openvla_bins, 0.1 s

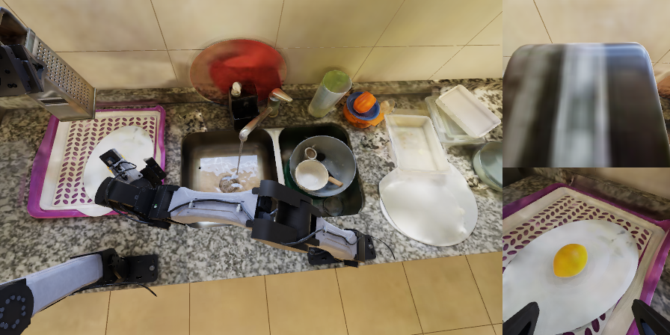R -330 14 635, -59 -42 69, 75 -60 27, 92. L -402 -172 401, -18 -46 87, 98 -14 13, 65. Camera 707, 6 -36 -93

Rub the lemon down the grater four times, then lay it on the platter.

126 128 128 128 127 128 255 128 128 128 128 128 128 67
